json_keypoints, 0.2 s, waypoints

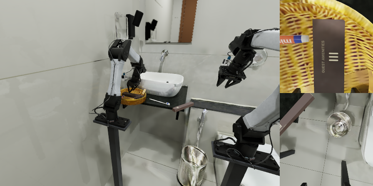R 228 -230 225, 37 22 -90, 17 -97 -17, 39. L 355 359 66, 2 33 -94, 100 -8 -1, 55. Camera -502 -73 429, 86 36 -38, 39 -92 0
{"right": {"points": [183.9, -257.1, 333.1, 223.2, -201.7, 229.8, 233.3, -259.2, 219.8]}, "left": {"points": [352.9, 320.0, 179.3, 392.3, 356.2, 65.6, 317.7, 362.5, 66.4]}}

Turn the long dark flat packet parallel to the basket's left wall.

{"right": {"points": [184.1, -257.1, 333.1, 223.3, -201.3, 229.9, 233.6, -259.5, 219.8]}, "left": {"points": [353.2, 321.0, 177.9, 393.5, 357.6, 64.4, 317.9, 364.2, 65.0]}}
